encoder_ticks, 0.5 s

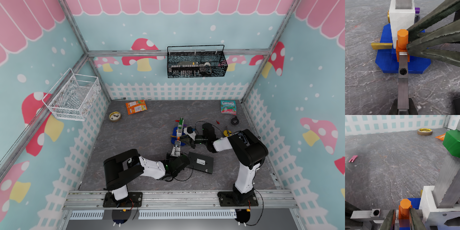R joints 24 109 41 42 -53 -21, 321 -14 79, 17 95 -27, 98 -17 -1, 19. L joints -67 100 38 16 -46 -36, 256 15 46, 85 -16 -50, -18 -98 0, 10. Camera -125 46 876, 63 -1 -78, -1 -100 0
2323,3288,2519,2521,1447,1806,19,1284,3188,2485,2232,1520,1633,10

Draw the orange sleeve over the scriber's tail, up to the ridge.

2330,3289,2534,2521,1462,1806,20,1284,3188,2485,2232,1520,1633,0
